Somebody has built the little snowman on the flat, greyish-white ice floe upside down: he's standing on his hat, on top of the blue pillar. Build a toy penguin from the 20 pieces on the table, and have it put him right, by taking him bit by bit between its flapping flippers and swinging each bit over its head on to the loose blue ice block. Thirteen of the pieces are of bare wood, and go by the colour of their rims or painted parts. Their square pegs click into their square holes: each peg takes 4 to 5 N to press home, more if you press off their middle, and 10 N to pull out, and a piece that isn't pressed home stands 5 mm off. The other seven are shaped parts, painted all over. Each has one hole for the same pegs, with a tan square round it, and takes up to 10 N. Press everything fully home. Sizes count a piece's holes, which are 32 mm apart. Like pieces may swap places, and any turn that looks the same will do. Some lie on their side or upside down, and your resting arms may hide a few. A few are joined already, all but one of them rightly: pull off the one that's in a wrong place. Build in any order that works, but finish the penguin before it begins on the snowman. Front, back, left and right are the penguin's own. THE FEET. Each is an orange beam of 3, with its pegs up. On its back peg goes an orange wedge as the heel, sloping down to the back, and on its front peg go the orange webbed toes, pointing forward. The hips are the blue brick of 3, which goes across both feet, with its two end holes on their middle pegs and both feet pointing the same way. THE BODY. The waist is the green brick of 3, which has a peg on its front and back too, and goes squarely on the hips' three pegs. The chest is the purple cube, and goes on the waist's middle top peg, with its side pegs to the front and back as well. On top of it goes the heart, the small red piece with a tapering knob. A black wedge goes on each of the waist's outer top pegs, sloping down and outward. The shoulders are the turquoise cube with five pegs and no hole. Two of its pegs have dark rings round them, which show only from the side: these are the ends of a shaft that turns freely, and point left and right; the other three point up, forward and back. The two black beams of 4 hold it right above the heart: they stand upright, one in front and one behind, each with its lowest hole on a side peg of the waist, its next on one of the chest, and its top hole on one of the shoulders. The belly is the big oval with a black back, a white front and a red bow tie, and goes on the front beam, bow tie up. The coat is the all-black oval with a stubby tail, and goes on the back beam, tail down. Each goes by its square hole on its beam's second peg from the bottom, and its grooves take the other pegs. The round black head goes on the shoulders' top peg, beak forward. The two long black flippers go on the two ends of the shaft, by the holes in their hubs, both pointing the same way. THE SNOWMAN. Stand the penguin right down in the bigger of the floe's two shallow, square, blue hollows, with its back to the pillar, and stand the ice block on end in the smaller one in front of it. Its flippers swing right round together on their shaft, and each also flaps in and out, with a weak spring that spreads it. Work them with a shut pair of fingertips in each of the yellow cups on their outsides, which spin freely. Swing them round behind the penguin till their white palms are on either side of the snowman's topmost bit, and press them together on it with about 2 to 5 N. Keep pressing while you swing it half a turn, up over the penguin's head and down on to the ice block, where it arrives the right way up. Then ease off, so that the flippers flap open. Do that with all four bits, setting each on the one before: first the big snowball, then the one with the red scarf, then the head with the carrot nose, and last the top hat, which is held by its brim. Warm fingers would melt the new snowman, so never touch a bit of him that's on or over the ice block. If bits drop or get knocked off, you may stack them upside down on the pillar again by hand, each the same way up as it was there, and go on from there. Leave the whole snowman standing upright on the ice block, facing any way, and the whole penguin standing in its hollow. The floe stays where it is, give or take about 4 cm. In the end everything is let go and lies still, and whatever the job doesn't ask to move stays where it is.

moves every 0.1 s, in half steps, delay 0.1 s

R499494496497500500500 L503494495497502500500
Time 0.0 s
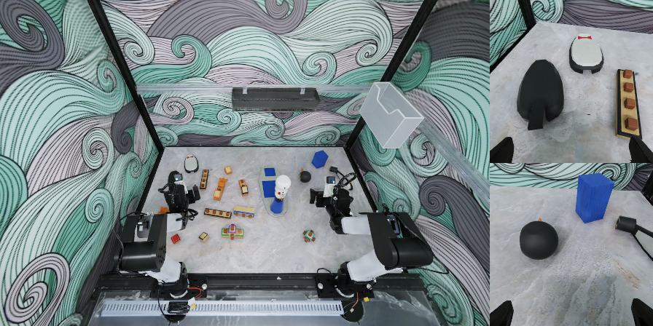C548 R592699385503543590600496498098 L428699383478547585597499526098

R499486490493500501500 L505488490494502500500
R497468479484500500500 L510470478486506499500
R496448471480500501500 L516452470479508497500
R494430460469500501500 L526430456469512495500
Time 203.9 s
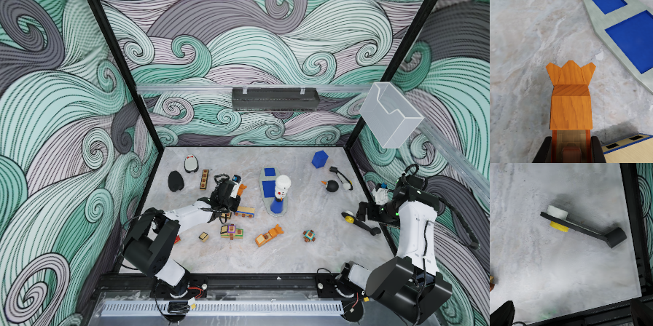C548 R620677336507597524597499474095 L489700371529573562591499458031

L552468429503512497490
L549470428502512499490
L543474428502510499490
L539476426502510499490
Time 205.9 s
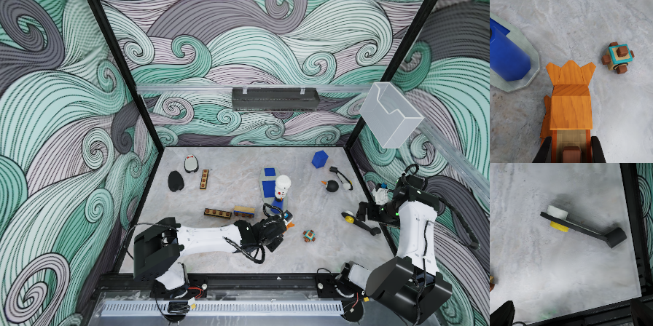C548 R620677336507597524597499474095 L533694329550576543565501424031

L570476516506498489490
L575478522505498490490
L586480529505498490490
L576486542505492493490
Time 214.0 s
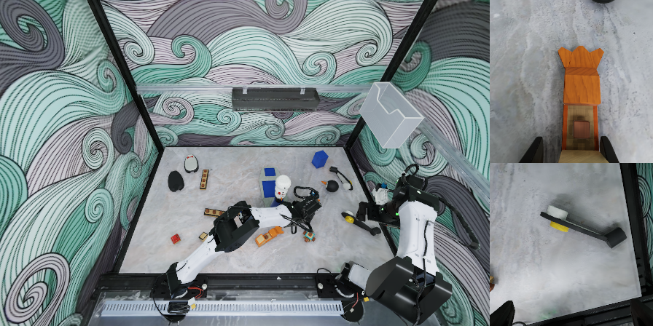C548 R620677336507597524597499474095 L569712362542574553580498440047

L467430441503530516500
L462438432501540523500
L460444423501548526500
L458446418501552526500
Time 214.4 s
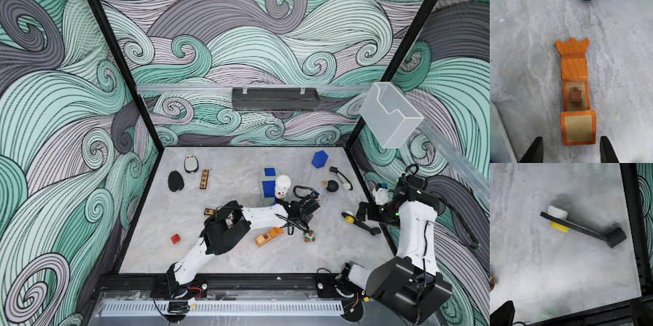C548 R620677336507597524597499474095 L564704356542576549573504432047

L457448413499556527500
L457448413501556526500
L454450413500558524500
L450454411500558524500
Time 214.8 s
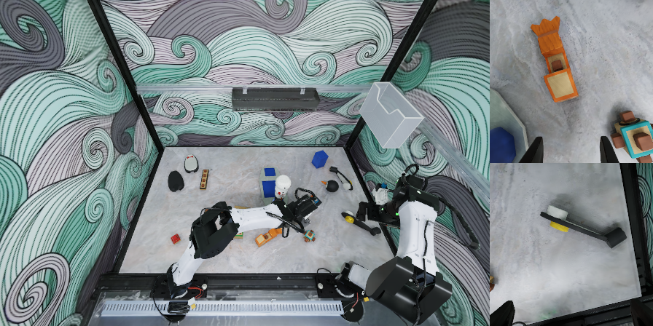C548 R620677336507597524597499474095 L557699347543582539554511417047

L447454414497558524500
L445454415496558522500
L428464438494550521500
L409474459494544521500
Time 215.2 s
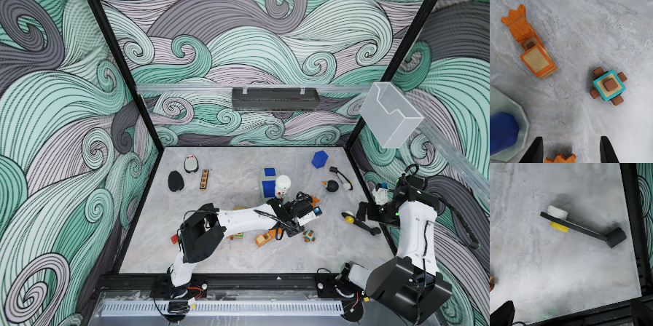C548 R620677336507597524597499474095 L550694337542587528531515406047

L413480472494536518500
L410482493495530515500
L409482499494528511500
L404482499492528509500
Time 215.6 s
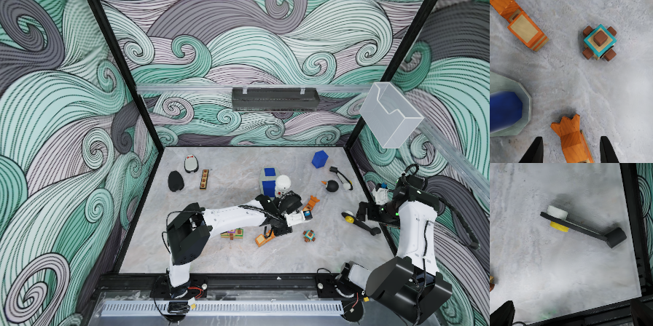C548 R620677336507597524597499474095 L537693337537591520516514402047

L430480492495522507500
L434478491494524505500
L428480491493524504500
L411484492490526504500
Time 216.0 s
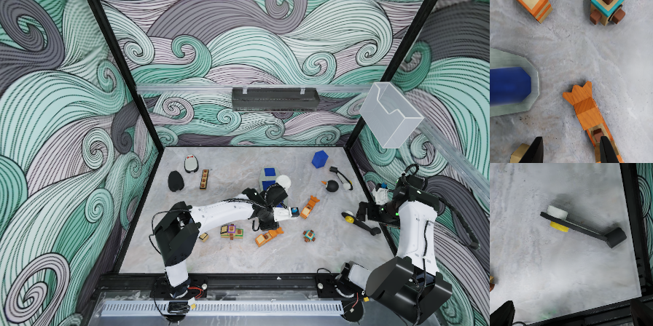C548 R620677336507597524597499474095 L526692340535592515509513401047

L430482492491520502500
L435478492490524501500
L434478497489526499500
L419476501489526499500
